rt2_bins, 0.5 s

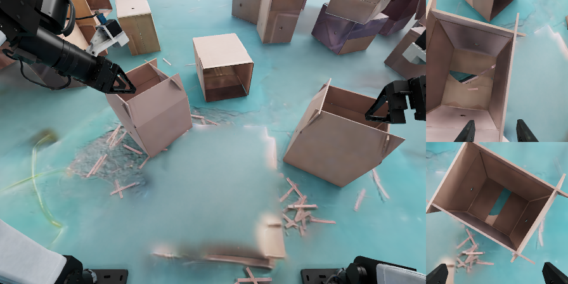R 275 -353 293, 43 1 -90, 0 -100 -2, 95. L 409 215 261, 34 -45 -82, -58 -79 20, 43. Camera 37 -7 554, 57 1 -82, 0 -100 -2

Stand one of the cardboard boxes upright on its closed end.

0 128 128 128 128 128 128 0 136 118 121 124 126 116 140
